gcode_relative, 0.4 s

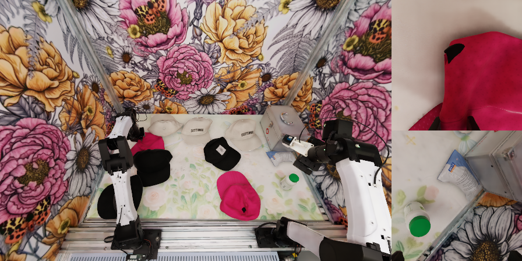R 255 -389 253, 46 -16 -87, 66 -59 46, 92. L 511 409 27, 16 5 -99, 27 -96 0, 23. Camera -60 58 795, 64 -1 -76, -1 -100 0

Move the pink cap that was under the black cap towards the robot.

T1 G91 G1 X0.0 Y0.0 Z0.0 A0.0 B0.0 C0.0 S93.2
T2 G91 G1 X9.6 Y28.8 Z17.0 A1.8 B-5.9 C-6.0 S0.0
